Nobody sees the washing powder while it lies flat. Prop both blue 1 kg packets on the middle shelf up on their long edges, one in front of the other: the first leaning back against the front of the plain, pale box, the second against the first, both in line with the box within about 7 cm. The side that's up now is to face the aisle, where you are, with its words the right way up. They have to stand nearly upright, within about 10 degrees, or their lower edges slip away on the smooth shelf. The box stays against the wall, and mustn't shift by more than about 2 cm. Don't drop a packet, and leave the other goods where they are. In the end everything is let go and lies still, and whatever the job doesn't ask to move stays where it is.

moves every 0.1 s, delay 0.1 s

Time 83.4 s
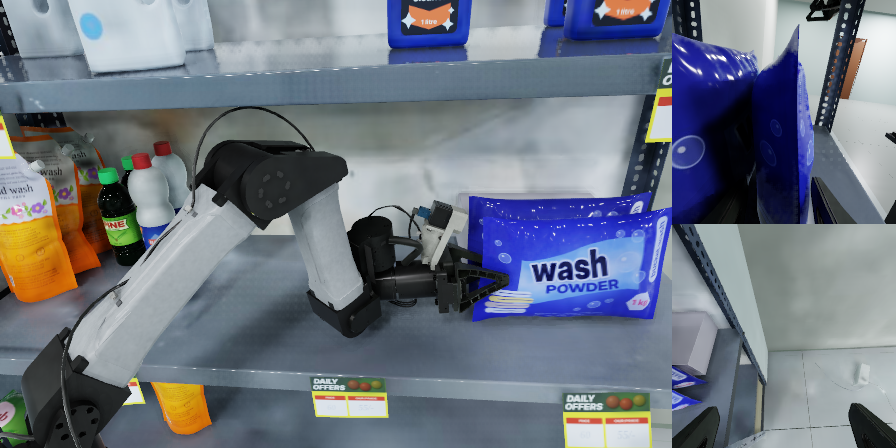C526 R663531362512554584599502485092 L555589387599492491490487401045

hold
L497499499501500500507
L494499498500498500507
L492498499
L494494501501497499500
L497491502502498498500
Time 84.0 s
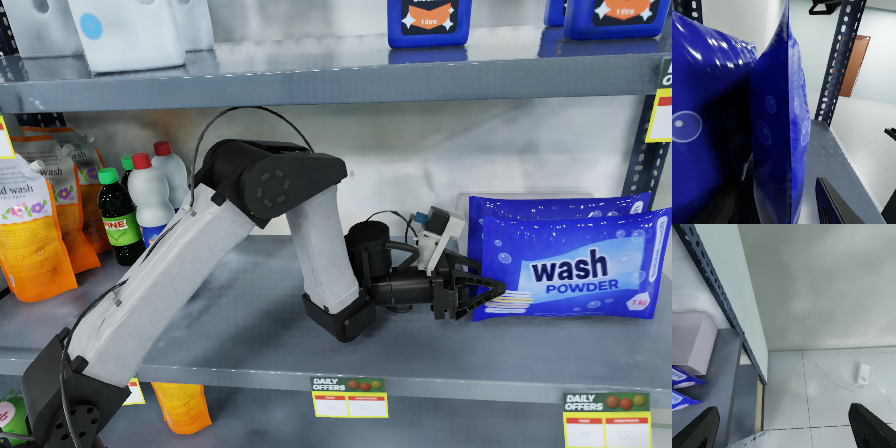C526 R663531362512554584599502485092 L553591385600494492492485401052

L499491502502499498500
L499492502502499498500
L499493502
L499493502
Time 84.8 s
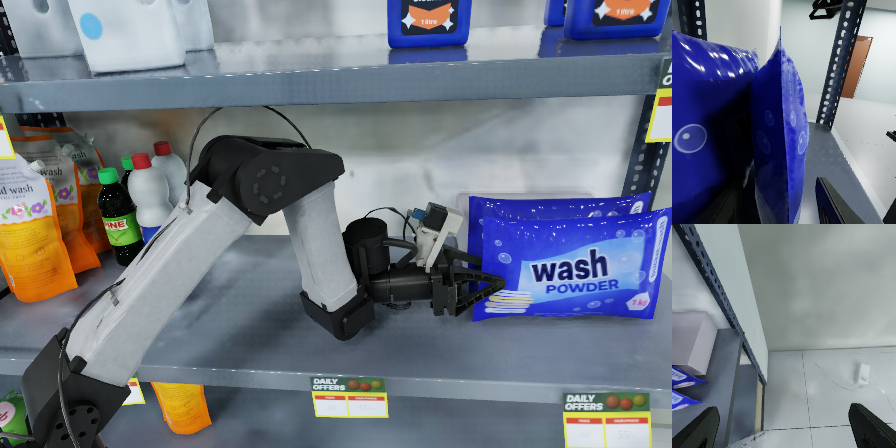C526 R663531362512554584599502485092 L553589386600493494493487401052

hold
hold
L493503501500495502500
L487507502500489504500
L483510503500483506500
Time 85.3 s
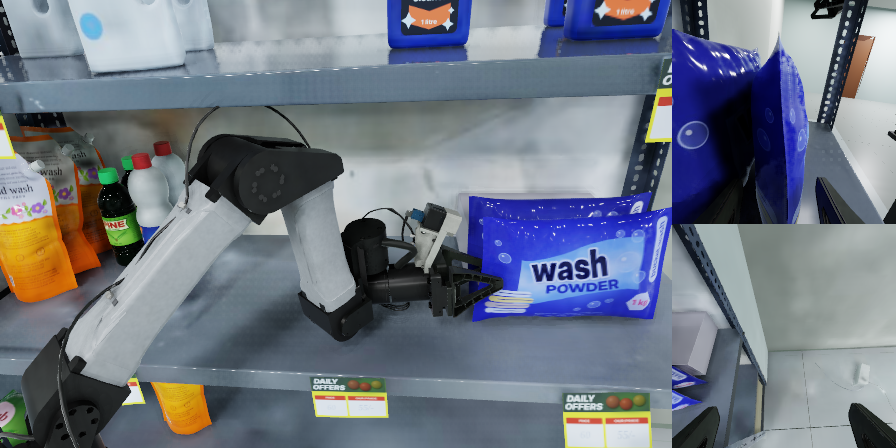C526 R663531362512554584599502485092 L551590386600495498497486401052

L482511504500479506500
L484510502501476507500
L484510501500474507500
L484506499501473507510
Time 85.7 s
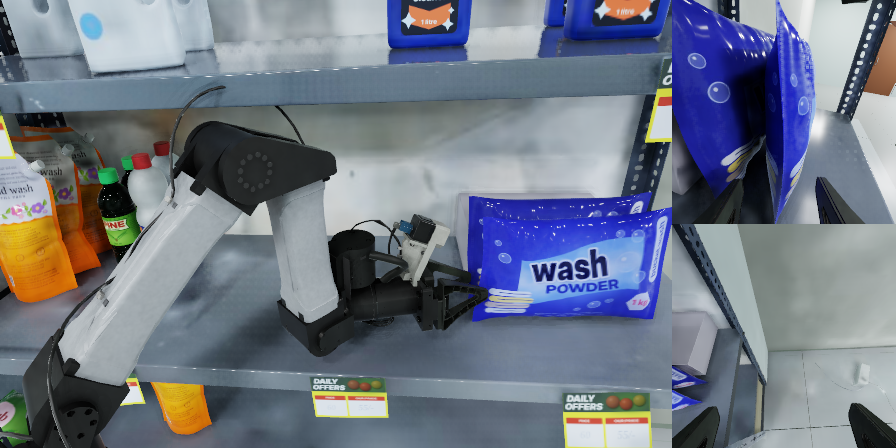C526 R663531362512554584599502485092 L546593385599502516516486402052

L483503497501472507510
L480499491500472509521
L479497489499474509516
L482497493498479508507
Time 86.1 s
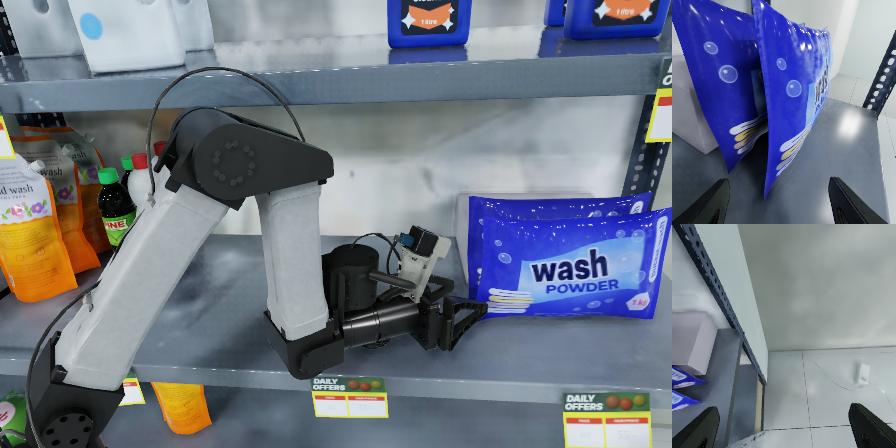C526 R663531362512554584599502485092 L541593379592510538539490409073

L484499496498483507515
L485502496498486507515
L487502493498489506507
L490502492498492505500
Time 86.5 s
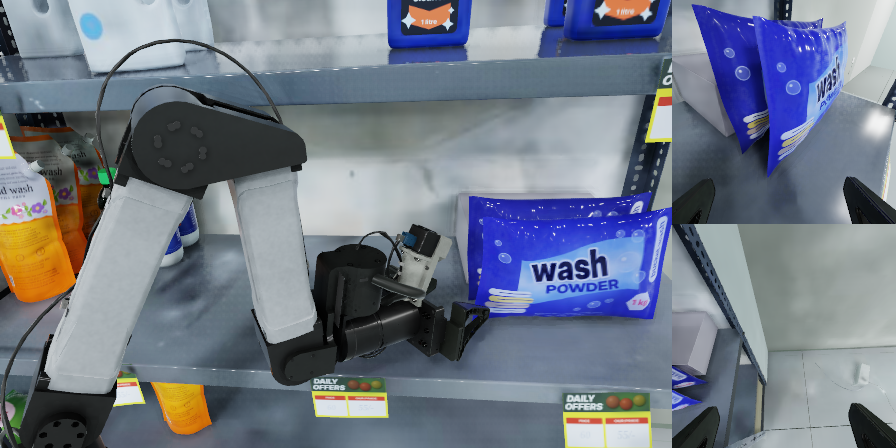C526 R663531362512554584599502485092 L536590375583517553554494416091

L491503494497493504500
L492504494497494503500
L493504494497495503500
L493505493497496504500
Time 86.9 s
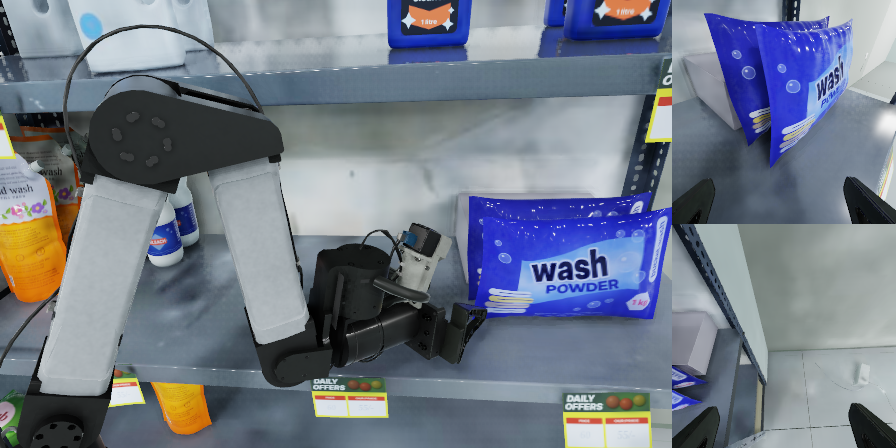C526 R663531362512554584599502485092 L534589372580520557559495419091

L493505492497496504500
L495505494497497502500
L497506497497497501500
L497508499497498502500
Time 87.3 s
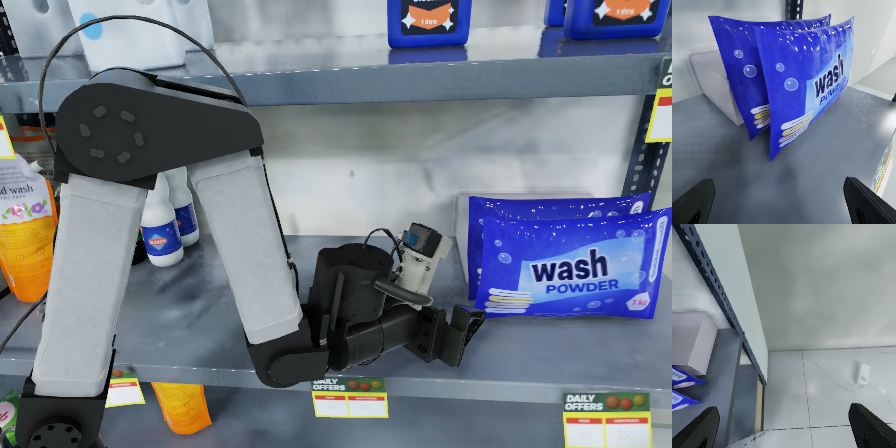C526 R663531362512554584599502485092 L533588371578522559561496421091

L498508499497499502500
L499507498
L499507498
L499507498
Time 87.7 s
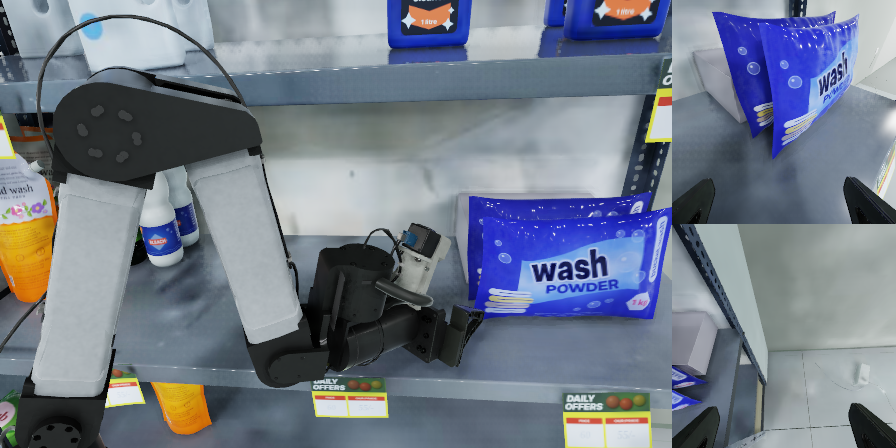C526 R663531362512554584599502485092 L533589371577523560562496422091

L499506498
L499505499
L500504499
L500503500
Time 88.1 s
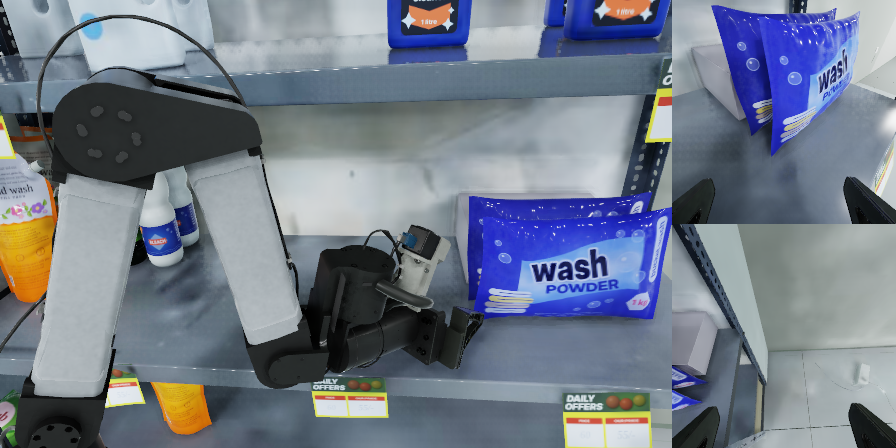C526 R663531362512554584599502485092 L533589371577524560562495422091

L500502500
L500502500
L500502500
L500502500
L500502500
L500502500
L500502500
L500502500
L500502500
hold
L500502500
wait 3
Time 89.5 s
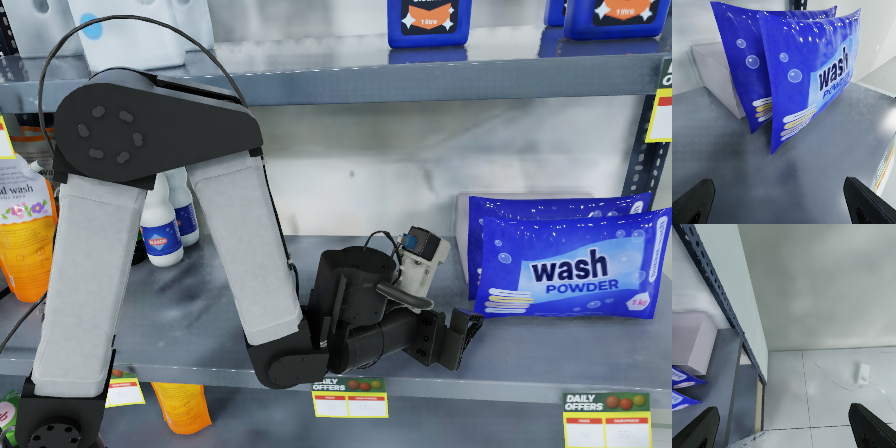C526 R663531362512554584599502485092 L533590371577524559562495422091

hold
hold
hold
hold
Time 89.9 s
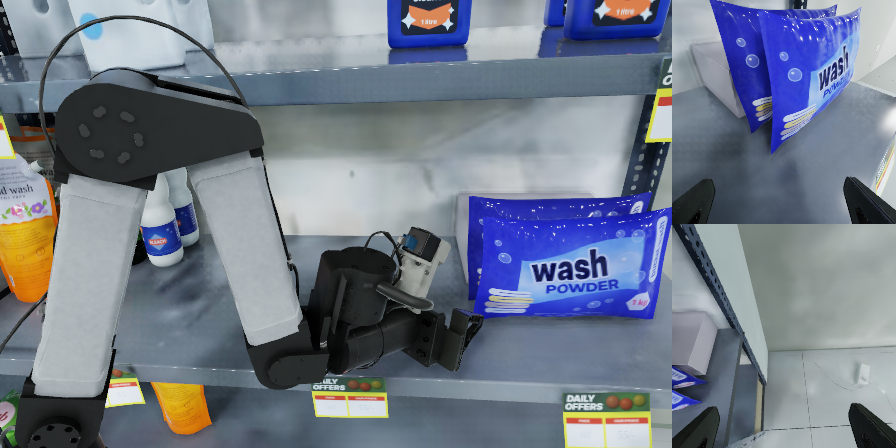C526 R663531362512554584599502485092 L533590371577525559562495422091

hold
hold
hold
hold
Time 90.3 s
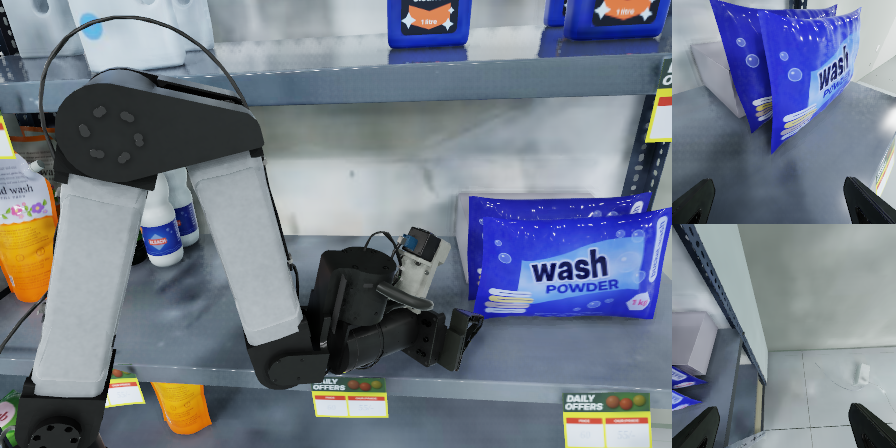C526 R663531362512554584599502485092 L533590371577525559562495422091

done
